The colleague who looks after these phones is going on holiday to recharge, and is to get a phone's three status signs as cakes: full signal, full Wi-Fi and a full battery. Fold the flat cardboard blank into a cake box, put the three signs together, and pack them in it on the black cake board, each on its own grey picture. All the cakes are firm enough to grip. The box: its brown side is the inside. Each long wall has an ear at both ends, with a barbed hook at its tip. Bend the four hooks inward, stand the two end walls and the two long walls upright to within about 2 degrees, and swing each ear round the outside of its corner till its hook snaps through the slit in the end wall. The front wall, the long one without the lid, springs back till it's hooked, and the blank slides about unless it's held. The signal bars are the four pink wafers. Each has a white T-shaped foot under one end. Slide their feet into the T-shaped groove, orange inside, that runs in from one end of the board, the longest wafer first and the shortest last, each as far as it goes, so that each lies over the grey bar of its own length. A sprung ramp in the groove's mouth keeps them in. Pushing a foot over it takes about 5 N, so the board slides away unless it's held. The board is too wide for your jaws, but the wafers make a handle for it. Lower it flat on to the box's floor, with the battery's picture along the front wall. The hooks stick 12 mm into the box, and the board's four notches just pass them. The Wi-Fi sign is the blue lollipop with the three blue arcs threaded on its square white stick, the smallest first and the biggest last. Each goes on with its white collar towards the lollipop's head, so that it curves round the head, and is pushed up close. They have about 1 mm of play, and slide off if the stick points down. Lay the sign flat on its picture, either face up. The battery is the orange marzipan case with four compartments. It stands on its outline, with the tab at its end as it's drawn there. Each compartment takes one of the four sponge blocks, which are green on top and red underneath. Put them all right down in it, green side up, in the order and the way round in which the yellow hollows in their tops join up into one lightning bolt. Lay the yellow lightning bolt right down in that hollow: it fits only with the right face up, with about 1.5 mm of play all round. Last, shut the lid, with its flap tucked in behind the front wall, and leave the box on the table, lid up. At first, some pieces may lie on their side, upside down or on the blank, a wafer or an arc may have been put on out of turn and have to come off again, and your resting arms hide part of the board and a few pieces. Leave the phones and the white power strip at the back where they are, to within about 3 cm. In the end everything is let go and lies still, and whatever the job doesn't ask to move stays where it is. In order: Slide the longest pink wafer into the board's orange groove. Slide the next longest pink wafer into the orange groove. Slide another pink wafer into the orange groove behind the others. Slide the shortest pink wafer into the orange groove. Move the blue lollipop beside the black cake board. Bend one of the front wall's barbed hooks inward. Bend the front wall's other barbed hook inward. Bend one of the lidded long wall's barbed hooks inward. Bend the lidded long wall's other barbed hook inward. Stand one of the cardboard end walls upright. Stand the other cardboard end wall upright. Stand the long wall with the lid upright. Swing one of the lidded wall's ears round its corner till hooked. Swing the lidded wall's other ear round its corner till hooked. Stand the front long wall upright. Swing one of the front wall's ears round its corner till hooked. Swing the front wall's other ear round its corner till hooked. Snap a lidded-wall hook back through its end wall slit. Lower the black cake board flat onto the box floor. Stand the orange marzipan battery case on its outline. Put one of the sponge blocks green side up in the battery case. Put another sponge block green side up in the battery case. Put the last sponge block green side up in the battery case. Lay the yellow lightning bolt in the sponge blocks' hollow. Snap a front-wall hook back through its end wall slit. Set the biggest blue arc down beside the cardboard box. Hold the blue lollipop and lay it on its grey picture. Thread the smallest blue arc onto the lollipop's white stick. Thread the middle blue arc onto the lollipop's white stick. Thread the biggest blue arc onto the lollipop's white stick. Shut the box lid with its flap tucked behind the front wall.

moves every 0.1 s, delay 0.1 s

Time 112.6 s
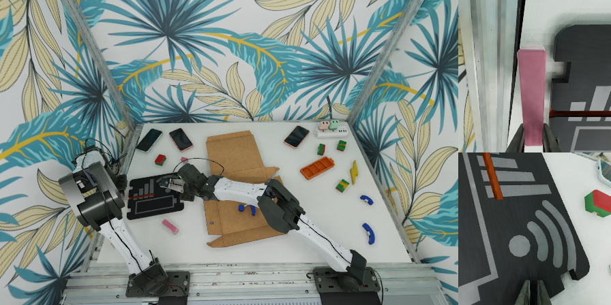C551 R440708371433565537514463592006 L385705359500600501598500519017

R503511498 L502500499
R503511498 L502500499
R503511498 L502500499
R503511498
R503512498
R503511498 L500501499500500499490
R503511498 L499502498501500498490
R503511498 L499502498501500497490
R503511498 L500502498502500497490
R503511499 L503502500502500497490
R503511498 L507502502502500497490
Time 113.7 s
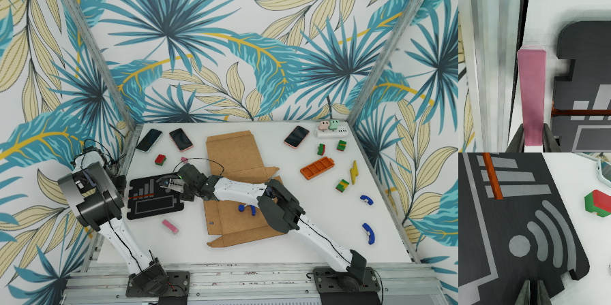C551 R440708371433565537514463592006 L384705358501600501598499520017

R503511498 L507502502502501497490
R503511499 L507502501
R503511498 L506502501
R503511498 L506502501
R503511498 L506502501
R503511498 L506502501
